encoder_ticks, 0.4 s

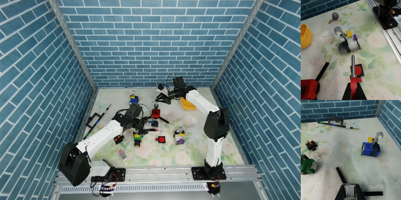R joints 22 116 105 -39 -50 -43, 423 -3 215, 10 86 -50, 99 -12 0, 15. L joints -35 76 58 -35 40 56, 207 27 188, 0 -79 -61, -97 16 -20, 8. Camera -127 61 877, 64 -2 -77, -2 -100 1
2293,3364,3237,1601,1483,1553,15,1649,2918,2712,1644,2502,2685,8

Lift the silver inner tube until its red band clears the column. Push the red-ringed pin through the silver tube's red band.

2292,3357,3261,1577,1481,1553,0,1883,3114,2906,1506,2651,3008,0
